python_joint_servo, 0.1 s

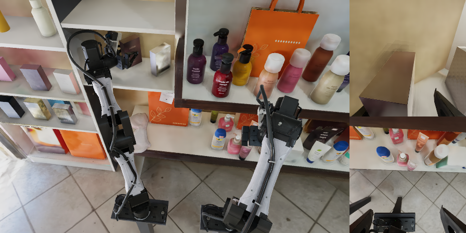R joints -22 63 92 -92 -9 -20, 191 -225 312, 49 -2 -87, 1 -100 3, 92. L joints 29 111 113 -9 62 6, 519 299 415, 84 -54 -6, -54 -84 -1, 71. Camera -287 19 955, 65 7 -76, 11 -99 1
right.servo_j([-0.380, 1.092, 1.608, -1.599, -0.158, -0.350])
right.gripper.move(0.092)
left.servo_j([0.508, 1.936, 1.969, -0.150, 1.083, 0.112])
left.gripper.move(0.071)

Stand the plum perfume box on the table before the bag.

left.servo_j([0.496, 1.986, 1.979, -0.143, 1.061, 0.105])
left.gripper.move(0.070)
